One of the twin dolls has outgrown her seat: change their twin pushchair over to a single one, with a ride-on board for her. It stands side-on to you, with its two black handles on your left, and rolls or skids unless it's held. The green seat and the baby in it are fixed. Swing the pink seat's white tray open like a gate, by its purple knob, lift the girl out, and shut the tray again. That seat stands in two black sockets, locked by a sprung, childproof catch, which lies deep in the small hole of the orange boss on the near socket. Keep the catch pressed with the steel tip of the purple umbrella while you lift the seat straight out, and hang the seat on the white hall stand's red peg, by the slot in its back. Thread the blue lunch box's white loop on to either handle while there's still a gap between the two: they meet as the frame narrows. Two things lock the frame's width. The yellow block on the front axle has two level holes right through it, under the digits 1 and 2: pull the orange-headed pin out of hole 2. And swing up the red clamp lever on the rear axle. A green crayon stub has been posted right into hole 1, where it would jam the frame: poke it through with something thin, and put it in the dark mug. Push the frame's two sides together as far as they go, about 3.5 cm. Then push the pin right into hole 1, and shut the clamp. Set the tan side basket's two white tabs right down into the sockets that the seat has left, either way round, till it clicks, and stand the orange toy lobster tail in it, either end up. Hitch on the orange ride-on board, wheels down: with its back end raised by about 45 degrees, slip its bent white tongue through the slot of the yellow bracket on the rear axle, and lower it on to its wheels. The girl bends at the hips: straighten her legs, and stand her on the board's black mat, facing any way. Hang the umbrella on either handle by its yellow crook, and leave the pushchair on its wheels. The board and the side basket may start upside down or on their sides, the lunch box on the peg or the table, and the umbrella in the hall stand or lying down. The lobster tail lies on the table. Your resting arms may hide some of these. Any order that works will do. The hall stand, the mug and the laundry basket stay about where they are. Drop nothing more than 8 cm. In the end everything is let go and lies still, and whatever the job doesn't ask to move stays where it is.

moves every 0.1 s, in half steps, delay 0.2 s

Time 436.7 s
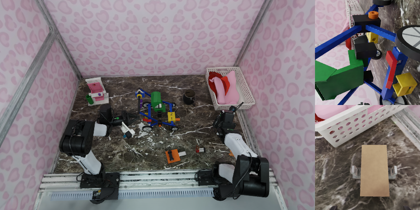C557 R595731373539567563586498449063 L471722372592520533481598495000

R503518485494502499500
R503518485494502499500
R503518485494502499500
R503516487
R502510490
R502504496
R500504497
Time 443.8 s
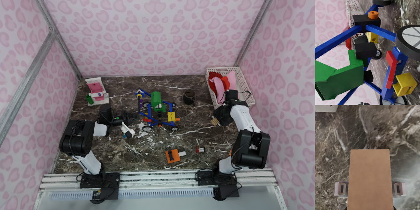C557 R584729374501597523557519420037 L471722372592520533481598495000

R434496463466528548490
R436496465466528548490
R433496464465528549490
R428494465465528549490
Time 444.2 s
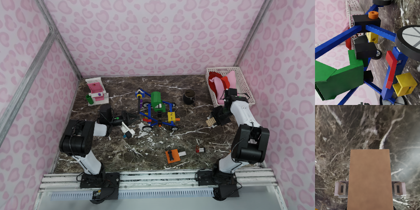C557 R577729371481597512543519412037 L471722372592520533481598495000

R425496468465528549490
R422496467466528550490
R416498470466528550490
R411502466465528552490
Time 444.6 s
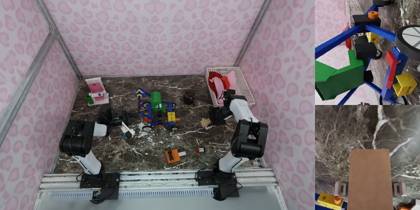C557 R567730369460591504526515405037 L471722372592520533481598495000

R413516465464524547490
R422522467465522543490
R436520475472518535490
R455512480480514526490
